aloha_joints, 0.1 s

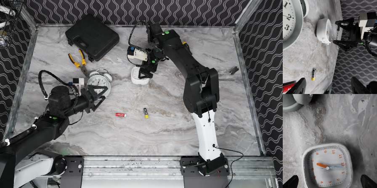R joints 22 138 122 -66 -25 -50, 434 -43 74, -4 45 -89, 96 -22 -16, 93. L joints -15 73 19 28 36 -75, 287 124 124, 55 -75 -37, 23 -28 93, 68. Camera 0 -28 852, 37 -1 -93, 0 -100 1
[-0.270, 1.278, 0.327, 0.490, 0.622, -1.311, 0.73, 0.391, 2.411, 2.134, -1.150, -0.434, -0.876, 1.00]

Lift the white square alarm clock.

[-0.270, 1.278, 0.327, 0.490, 0.622, -1.311, 0.74, 0.380, 2.453, 2.178, -1.217, -0.458, -1.038, 1.00]
